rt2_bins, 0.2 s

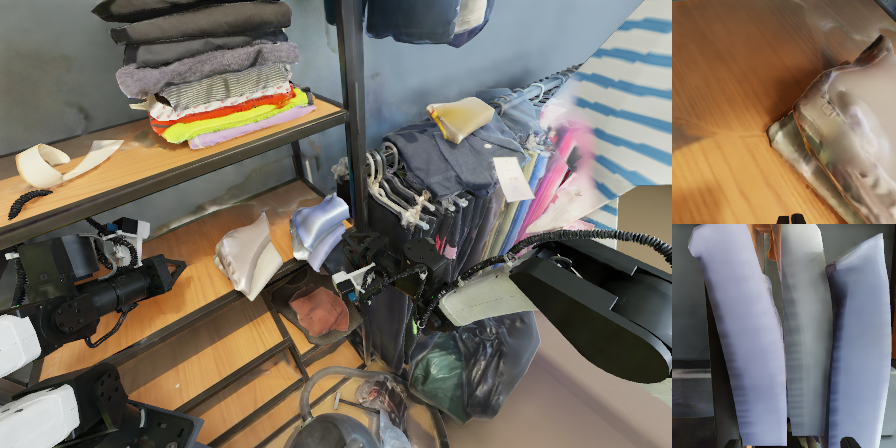R 406 135 30, 48 87 4, -3 -3 100, 45. L 256 455 83, 84 -2 -54, 19 -93 32, 2. Camera -4 25 477, 71 23 -67, 21 -97 -11

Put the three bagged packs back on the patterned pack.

0 128 128 128 128 128 128 132 128 127 128 129 127 128 252
